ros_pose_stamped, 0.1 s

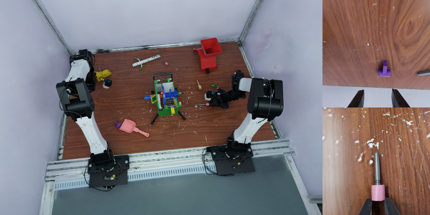R 275 -262 15, 12 61 -78, 99 -8 9, 14. L 410 411 76, 7 31 -95, -100 4 -6, 32. Camera -199 45 936, 46 -2 -89, -9 -100 -2
right_pose: {position: {x: 0.2746, y: -0.2621, z: 0.0147}, orientation: {x: -0.686, y: -0.650, z: -0.269, w: 0.189}}
right_gripper: {position: 0.0141}
left_pose: {position: {x: 0.4101, y: 0.4113, z: 0.0756}, orientation: {x: -0.687, y: 0.709, z: 0.086, w: 0.134}}
left_gripper: {position: 0.0321}

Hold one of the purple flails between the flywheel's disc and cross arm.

right_pose: {position: {x: 0.2746, y: -0.2620, z: 0.0147}, orientation: {x: -0.686, y: -0.650, z: -0.269, w: 0.189}}
right_gripper: {position: 0.0000}
left_pose: {position: {x: 0.3998, y: 0.4122, z: 0.0607}, orientation: {x: -0.686, y: 0.709, z: 0.112, w: 0.118}}
left_gripper: {position: 0.0320}
